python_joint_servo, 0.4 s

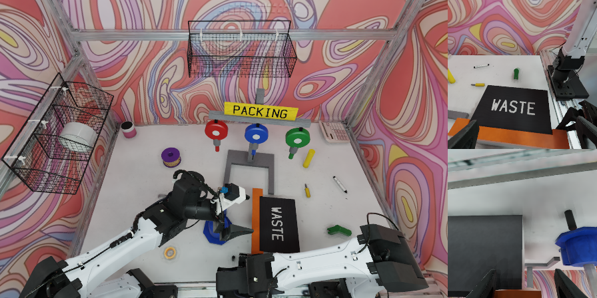R joints 90 97 64 -62 32 -81, 86 -32 92, 52 -7 -85, 13 99 -1, 57. L joints -41 65 38 3 47 15, 168 -4 238, 0 -96 -27, -100 -1 5, 95. Camera -114 67 872, 63 -1 -78, -2 -100 0
right.servo_j([1.578, 1.694, 1.120, -1.089, 0.551, -1.413])
right.gripper.move(0.057)
left.servo_j([-0.720, 1.131, 0.671, 0.053, 0.818, 0.257])
left.gripper.move(0.095)

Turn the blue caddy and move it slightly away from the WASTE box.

right.servo_j([1.603, 1.676, 1.164, -1.166, 0.594, -1.364])
right.gripper.move(0.058)
left.gripper.move(0.096)
